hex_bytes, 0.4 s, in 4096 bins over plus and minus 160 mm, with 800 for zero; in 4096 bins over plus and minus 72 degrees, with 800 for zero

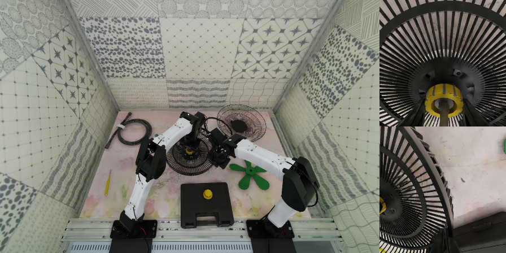R 123 767 385, -20 97 15, 77 25 -59, 4. L 7 786 479, 0 100 2, 88 1 -47, 47. Camera 875, 1 78 63, 100 -1 0

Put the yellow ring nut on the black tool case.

8008008008028037FEFFF8038027EB8007FF2F09CE
